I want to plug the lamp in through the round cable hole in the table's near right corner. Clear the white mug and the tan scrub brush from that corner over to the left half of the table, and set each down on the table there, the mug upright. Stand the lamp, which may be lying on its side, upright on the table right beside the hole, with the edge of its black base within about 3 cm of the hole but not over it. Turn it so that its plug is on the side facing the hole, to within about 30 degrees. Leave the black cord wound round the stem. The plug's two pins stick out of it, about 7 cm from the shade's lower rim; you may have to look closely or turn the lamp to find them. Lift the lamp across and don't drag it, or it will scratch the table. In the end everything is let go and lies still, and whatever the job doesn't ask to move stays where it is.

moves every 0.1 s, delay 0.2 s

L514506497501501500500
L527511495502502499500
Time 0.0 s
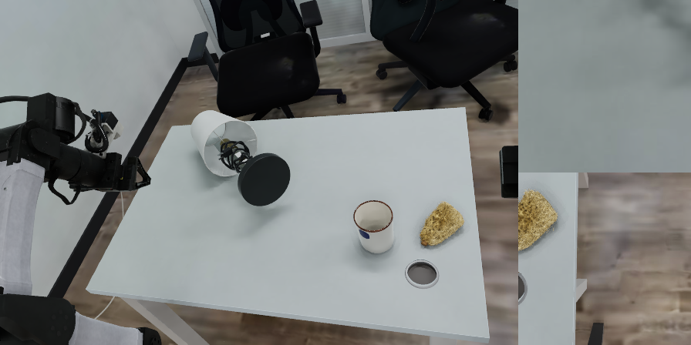C544 R562628344509589545597502477092 L391627390513588546597498476092

L537513492503502499500
L524506493504499499500
L523506493504497500500
L526508494505497500500
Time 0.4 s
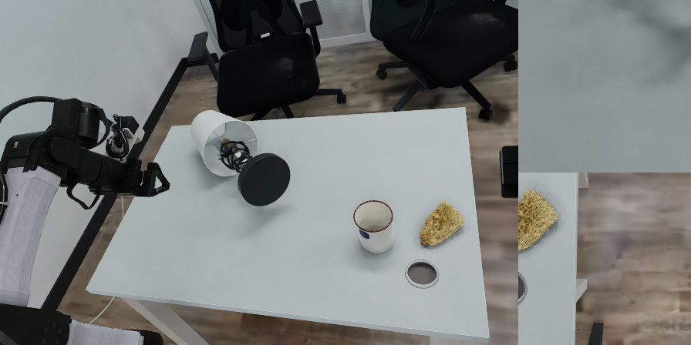C544 R562628344509589545597502477092 L401632388516588545596497471092

L533512492505498500500
L521508494504496499500
L520507495504496499500
L525508495505497499500
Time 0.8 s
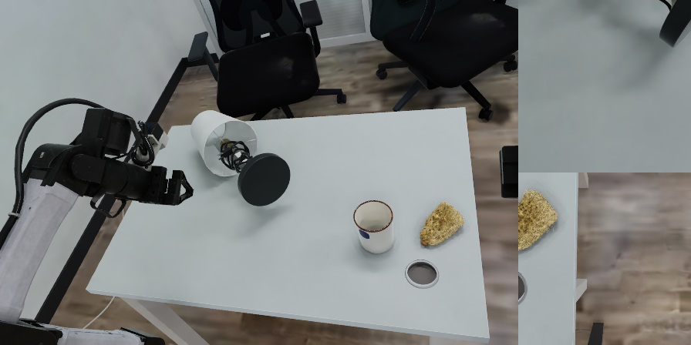C544 R562628344509589545597502477092 L412636385518587547595498468092

L533511493505498499500
L521507495504497500500
L520507497504496500500
L526509498505497499500
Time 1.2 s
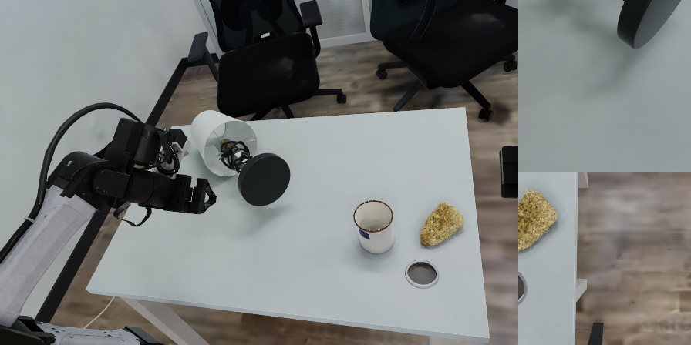C544 R562628344509589545597502477092 L422641382520585548594498466092

L534513496505498499500
L522511498503497500500
L522512498503496501500
L527512498504497500500
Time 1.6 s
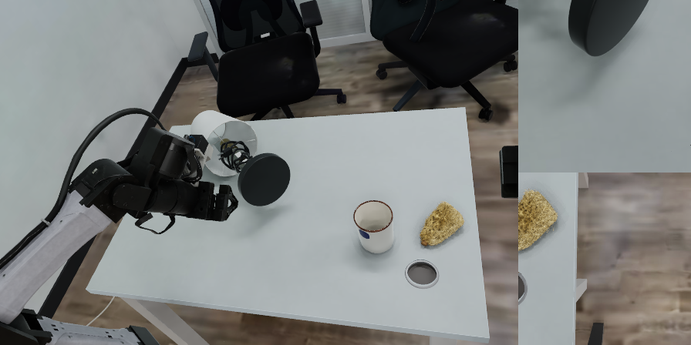C544 R562628344509589545597502477092 L433644379522583551593498464092

L535515496505499500500
L522512498504498500500
L522511498504497500500
L527511498505498500500
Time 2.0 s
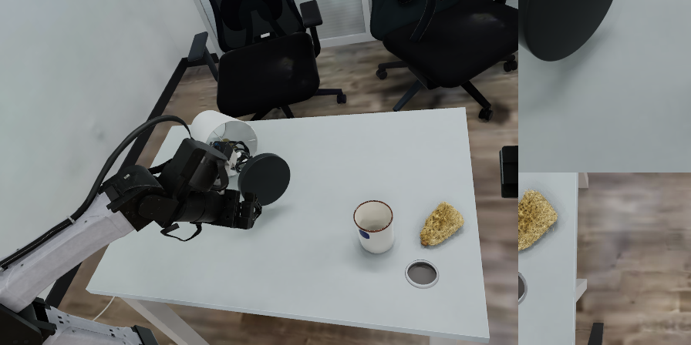C544 R562628344509589545597502477092 L443649377523582553593498462092

L536515496505499500500
L524512498504498501500
L523511498504498500500
L528510499505498499500
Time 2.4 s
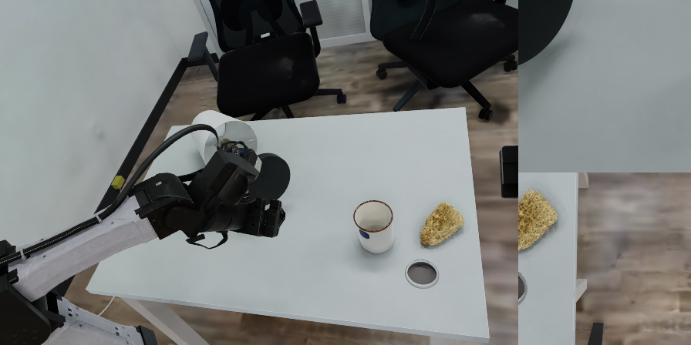C544 R562628344509589545597502477092 L455654374524580555592499461092

L536514496505500499500
L525510498504499500500
L526506498505499499500
L532504499506499498500
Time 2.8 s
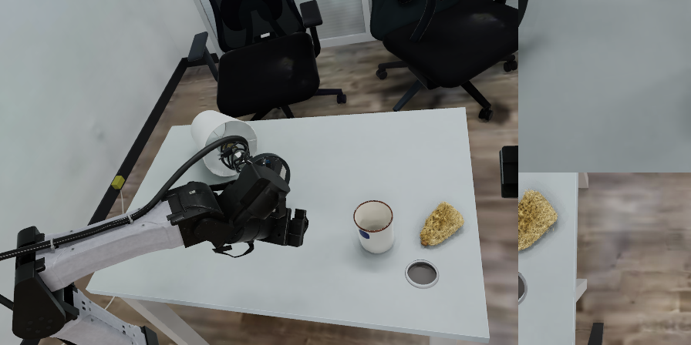C544 R562628344509589545597502477092 L464660371525579556591500459092

L541506497506500497500
L531501500505499497500
L532498501506499496500
L537497501507500495500
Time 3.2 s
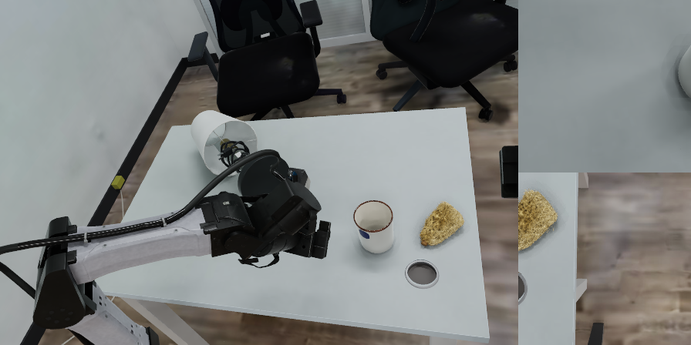C544 R562628344509589545597502477092 L472666369525579557591502458092

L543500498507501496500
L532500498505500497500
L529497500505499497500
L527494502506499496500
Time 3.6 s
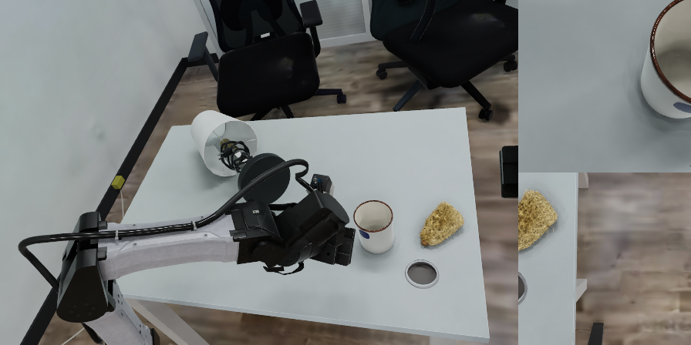C544 R562628344509589545597502477092 L482670367527577558590503456092

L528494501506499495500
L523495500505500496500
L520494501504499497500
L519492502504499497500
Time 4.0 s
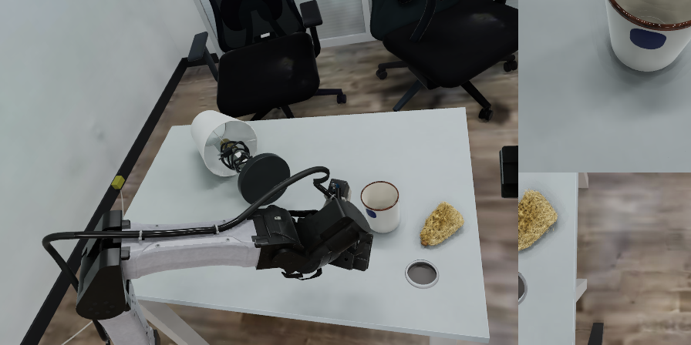C544 R562628344509589545597502477092 L489672366528575560589503455092

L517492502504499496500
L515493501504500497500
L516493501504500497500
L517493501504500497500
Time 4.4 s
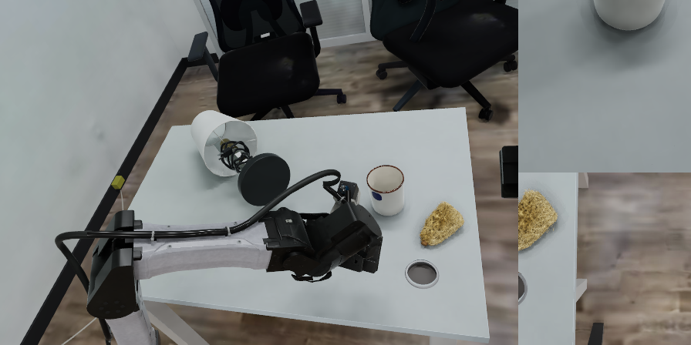C544 R562628344509589545597502477092 L492673365528575560589503455092

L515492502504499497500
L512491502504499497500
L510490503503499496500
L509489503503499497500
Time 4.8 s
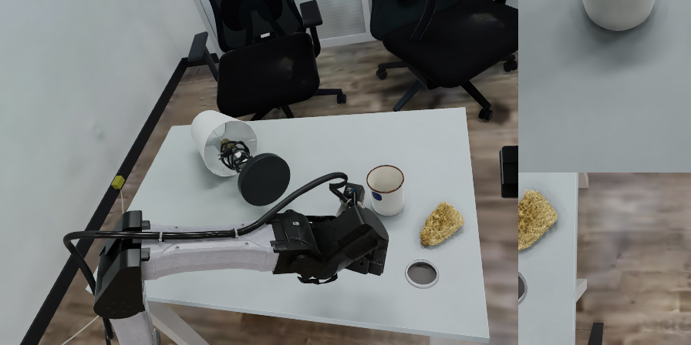C544 R562628344509589545597502477092 L494674364528574561589503454092

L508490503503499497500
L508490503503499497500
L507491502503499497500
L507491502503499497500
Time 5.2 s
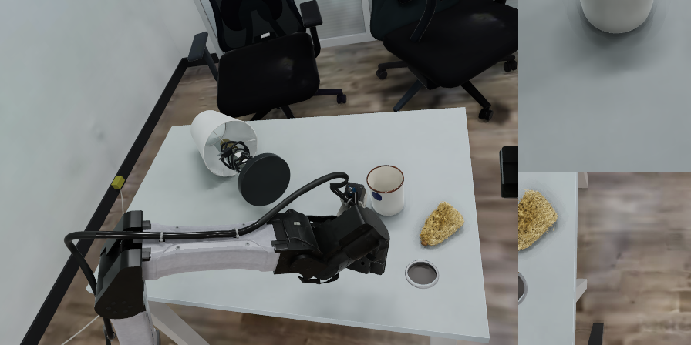C544 R562628344509589545597502477092 L495674365529574561589503455092

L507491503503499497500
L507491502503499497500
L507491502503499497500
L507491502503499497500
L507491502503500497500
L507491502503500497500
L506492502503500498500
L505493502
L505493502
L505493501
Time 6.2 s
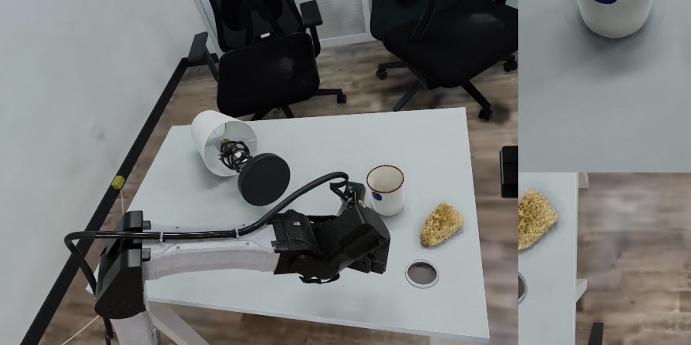C544 R562628344509589545597502477092 L495674365530573562589502455092

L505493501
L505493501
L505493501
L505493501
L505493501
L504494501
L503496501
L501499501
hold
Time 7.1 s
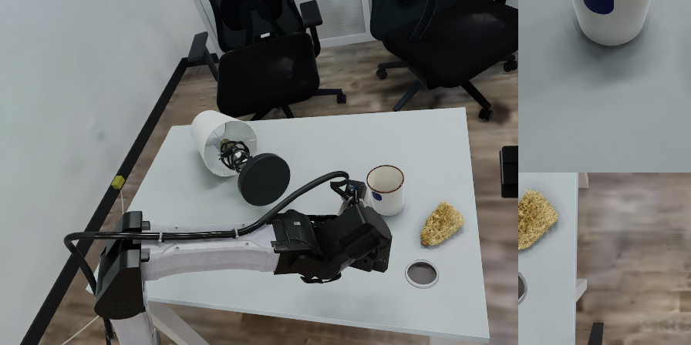C544 R562628344509589545597502477092 L496672365530572563589501455092

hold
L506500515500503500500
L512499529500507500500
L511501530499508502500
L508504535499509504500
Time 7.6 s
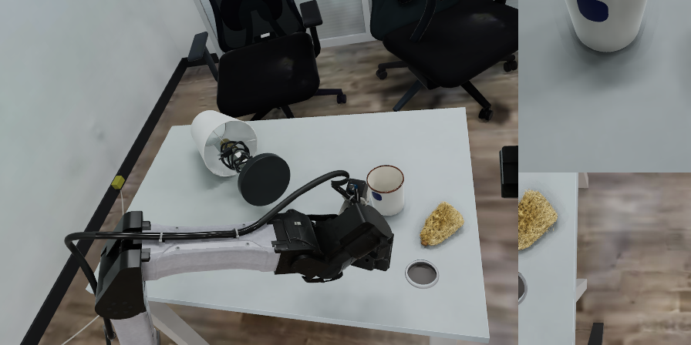C544 R562628344509589545597502477092 L498671366533570563589500454092

L511505532498511503500
L512505529498512502500
L507505520498510502500
L506505515498509502500
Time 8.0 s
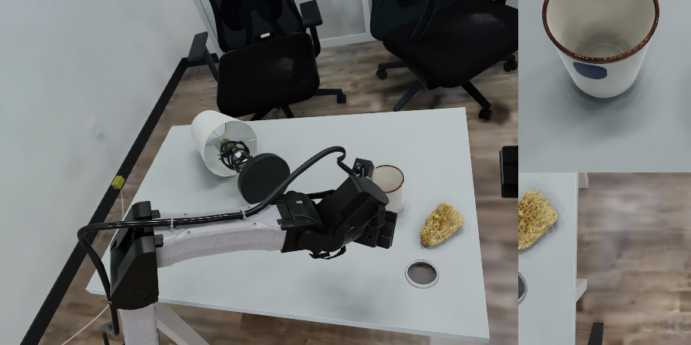C544 R562628344509589545597502477092 L502671377536570562586501449092

L507503514497508502500
L507503516498507501500
L505503516498506501500
L503505513498506501500
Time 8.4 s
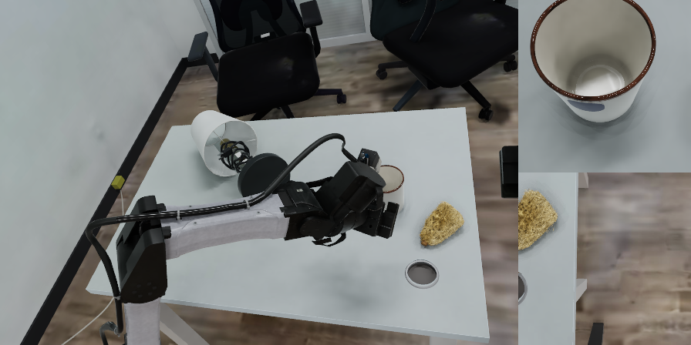C544 R562628344509589545597502477092 L505671382539570559582502443092

L504504512498505501500
L503503512498505500500
L503502512498504500500
L502503511497504500500
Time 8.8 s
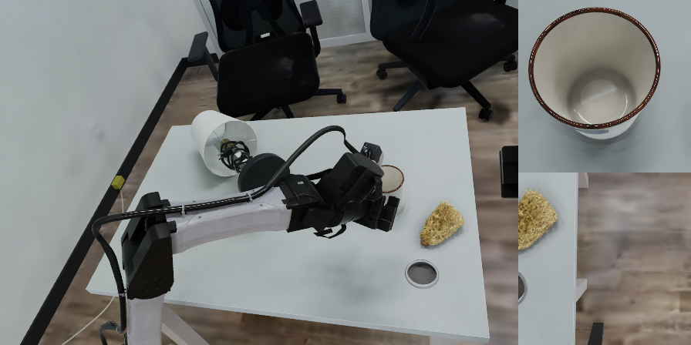C544 R562628344509589545597502477092 L507672386541571558580502440092

L502503509498504500500
L501504506498503500500
L500504504498503500500
L500503504498502500500
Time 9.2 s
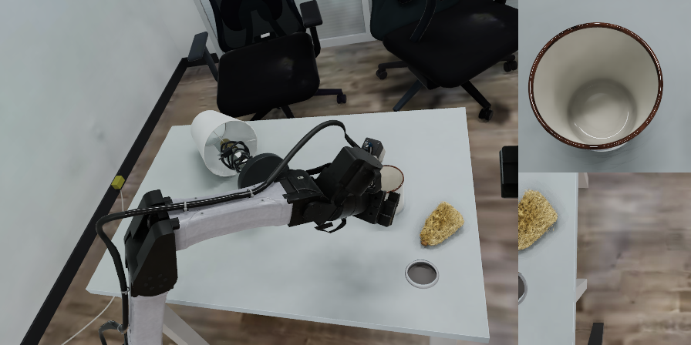C544 R562628344509589545597502477092 L507672388542571557579502439092

L500503504
L499503504
L499503504
L499503504
L499504504
L499503504
L499503504
L499503504
L499503504
L499503504
L499503503
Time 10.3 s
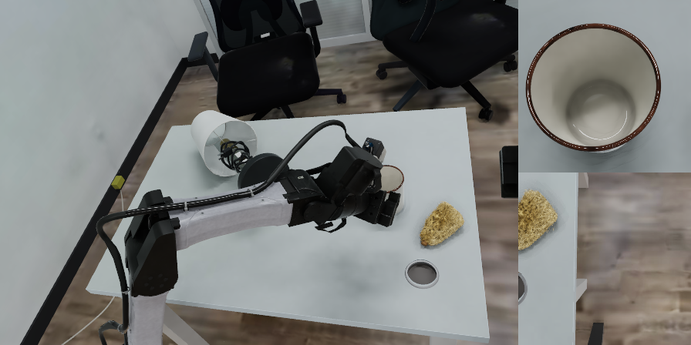C544 R562628344509589545597502477092 L508672388543571556579502438092

L499503502
hold
hold
hold
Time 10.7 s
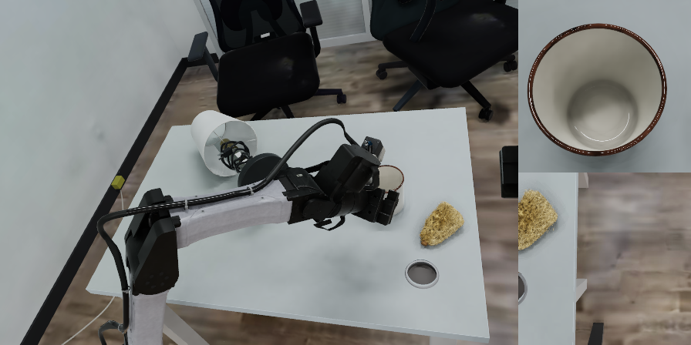C544 R562628344509589545597502477092 L507672389543571555578501437092

hold
L504512509
L509523517
L511530521
L510530519
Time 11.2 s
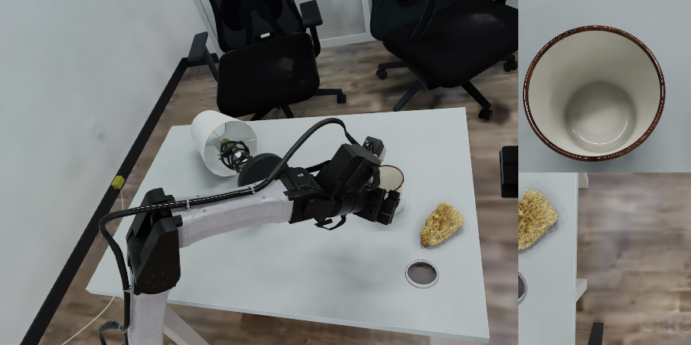C544 R562628344509589545597502477092 L509674390544571555578501437092

L511521516
L512513514
L510509512
L507506508
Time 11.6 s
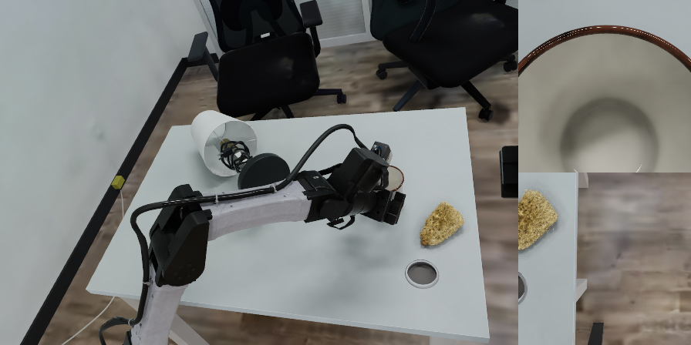C544 R562628344509589545597502477092 L512685396542573554578501438092

L506505507
L507503507
L507502508
L506503507
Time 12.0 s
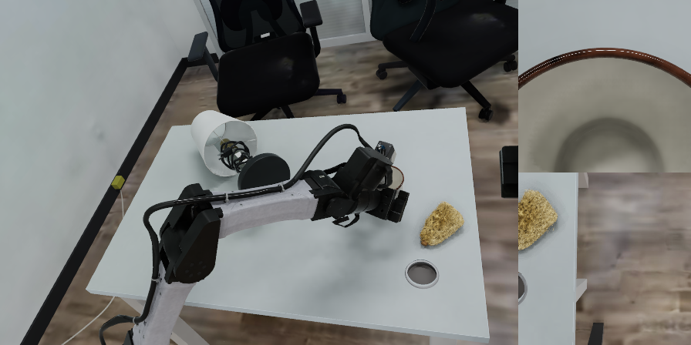C544 R562628344509589545597502477092 L514687400543572554578501437092

L505503507
L505504506
L503504504
L501504502
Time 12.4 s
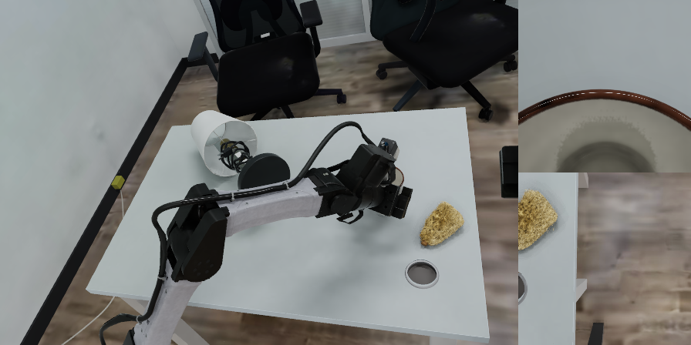C544 R562628344509589545597502477092 L516688402544571555578501437092

L500503500
hold
hold
hold
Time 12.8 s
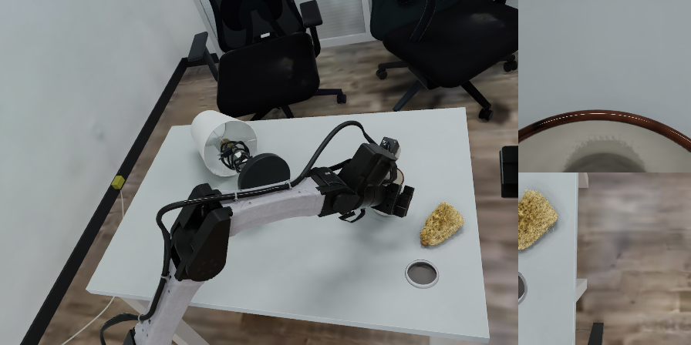C544 R562628344509589545597502477092 L517689403544571555578501437092

L499501499499500501495
L499501500499500501495
L500500500500500500490
L500500501500500500490
L500500500500500500490
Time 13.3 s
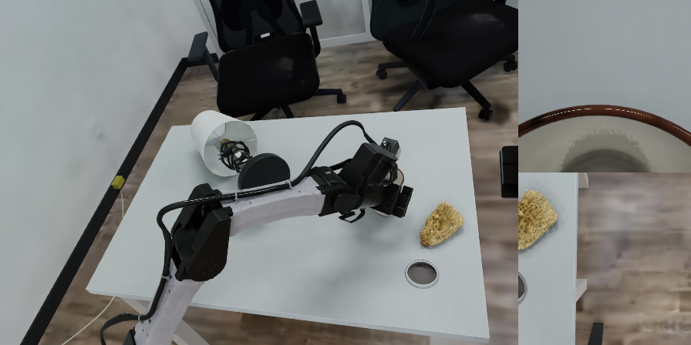C544 R562628344509589545597502477092 L517689402543572554578501437084

L501500500500500500490
L501500499500500500490
L501500498500500500490
L501500498500500500495
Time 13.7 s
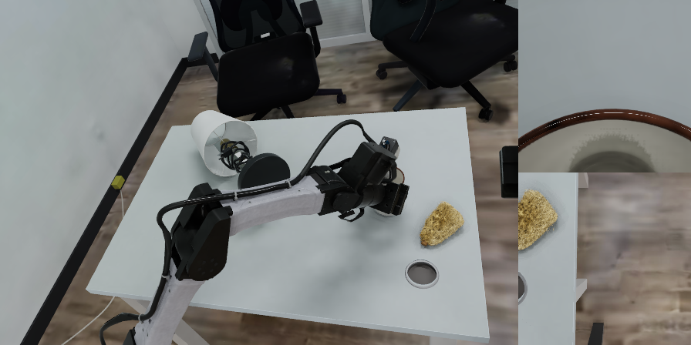C544 R562628344509589545597502477092 L517689403543572554578501438075

L501500498500500500495
L501477498500500500495
L501454498500500500505
L498433498
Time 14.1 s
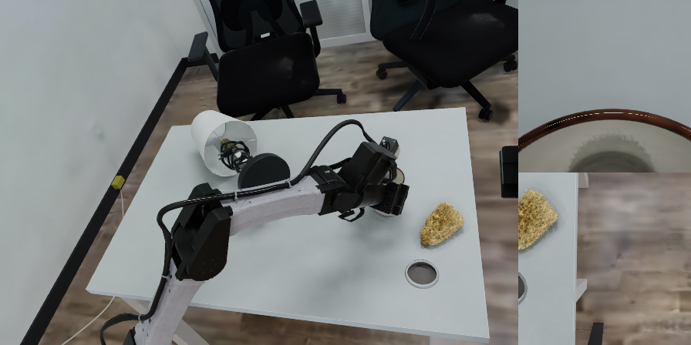C544 R562628344509589545597502477092 L516689403542573554578501437075

L498415500504500493500
L499428501505500492500
L487434498506499491500
L475437496507499490500
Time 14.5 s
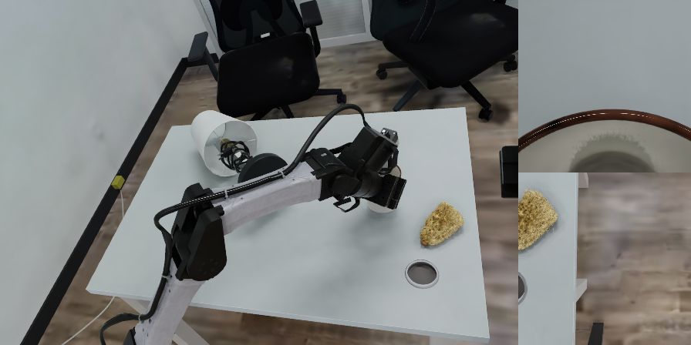C544 R562628344509589545597502477092 L514682401537579550577504437075

L462441491506498491500
L471450495506498493500
L470461493505498494500
L466473490504499495500
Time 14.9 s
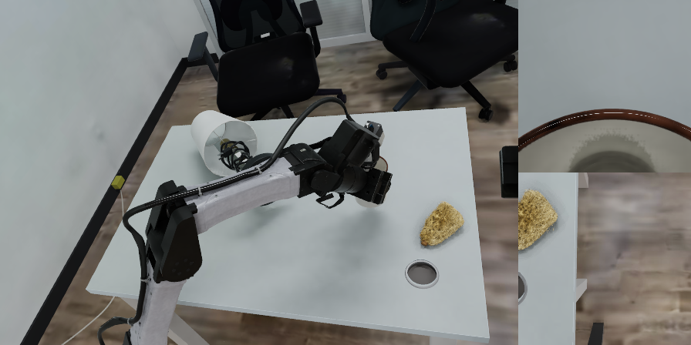C544 R562628344509589545597502477092 L507672399539577551578502437075

L456478487504499496500
L467473492504499495500
L467469492505498494500
L465471490505499494500
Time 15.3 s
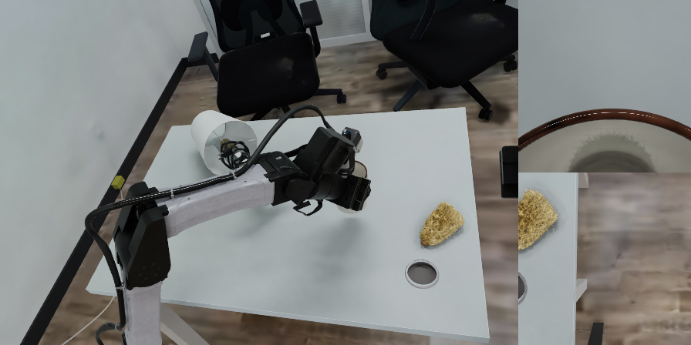C544 R562628344509589545597502477092 L496672397538577552579503438075

L457476486504499495500
L469476491505499495500
L469477491505499494500
L466480489505499494500
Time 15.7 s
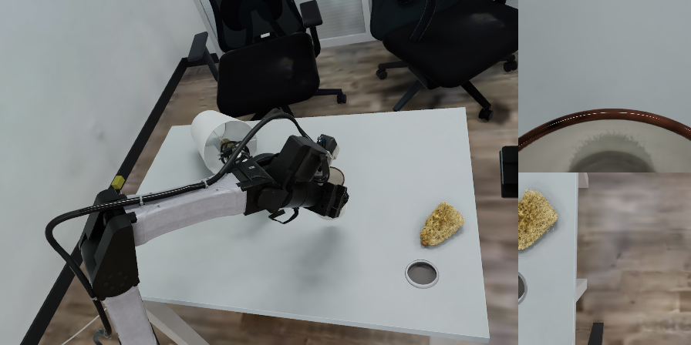C544 R562628344509589545597502477092 L484671394538576552579502439075

L456483486504499496500
L468480491504499496500
L470480491504499495500
L466484489504499495500
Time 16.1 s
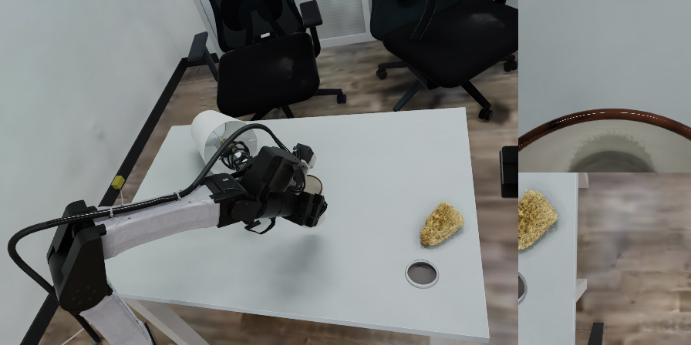C544 R562628344509589545597502477092 L473670391538576553580502440075

L457488486504499496500
L469485491504499496500
L471485490504500495500
L467489488504500496500
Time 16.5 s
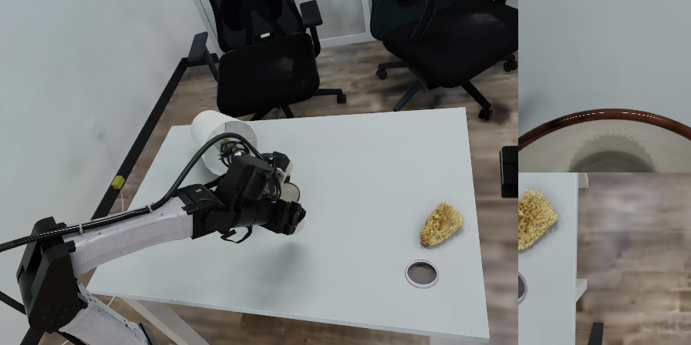C544 R562628344509589545597502477092 L461669388537576554581502441075

L458493485503500497500
L470490490504500497500
L470491488504500497500
L466495486503501497500
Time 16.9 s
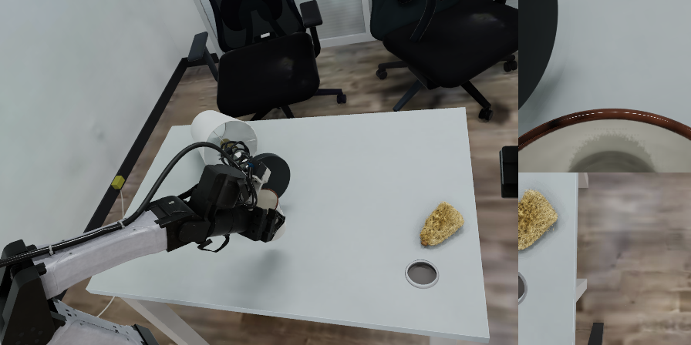C544 R562628344509589545597502477092 L450668386538574555582501443075

L458497484502500498500
L470495488503501498500
L473500488503502498500
L470507486502502498500
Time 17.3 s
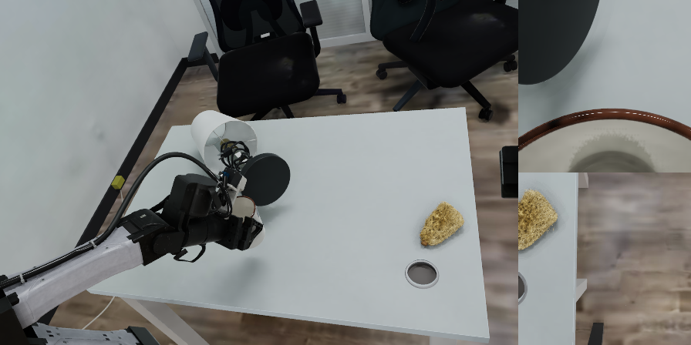C544 R562628344509589545597502477092 L438668383537574556583501444075

L463512483
L476506487502502498500
L490515491503503498500
L498525494502503498500
